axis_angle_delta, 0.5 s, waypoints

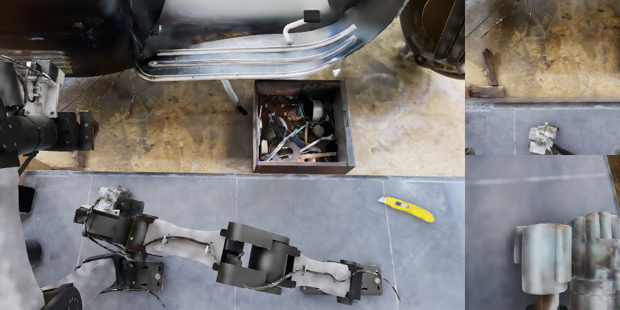R 159 291 25, 39 46 -80, 92 -21 33, 15. L 279 313 307, 46 0 -89, -1 -100 -1, 92. Camera 44 -5 885, 30 1 -95, 2 -100 0

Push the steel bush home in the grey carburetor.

right position: 0.0 0.0 -0.2; rotation: -0.99 0.14 -0.02 0.3; gripper: 0.0
left position: 0.0 0.0 0.0
